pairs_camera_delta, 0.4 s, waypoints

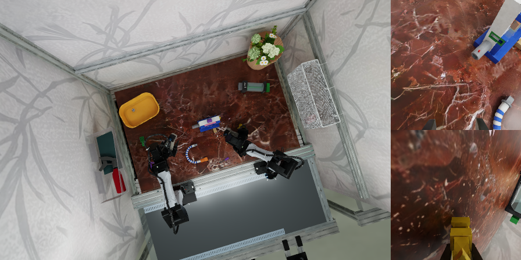R 315 -18 1355, 24 -68 69, -1 -72 -70, 15. L -122 63 1234, 40 -59 70, 88 46 -12, 35. Camera 1378, 0 -5 -100

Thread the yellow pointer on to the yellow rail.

R: position x=+6 y=-1 z=-1 rotation rx=+1.1 ry=+1.5 rz=+0.5 grip=-6 | L: position x=+0 y=+0 z=+0 grip=+1
